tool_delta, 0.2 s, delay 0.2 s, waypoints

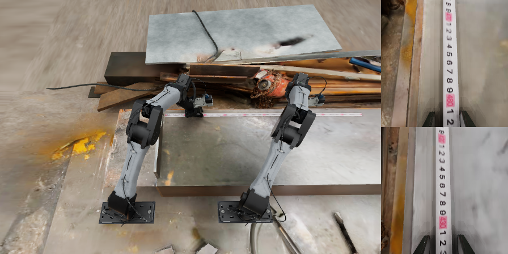R 562 854 558, 59 81 -2, 0 -2 -100, 29. L 61 857 556, 63 77 0, 2 -1 -100, 26. Camera 871, 1 87 49, 100 -1 0

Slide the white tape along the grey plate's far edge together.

R502500497501499499517 L502503498499500499518
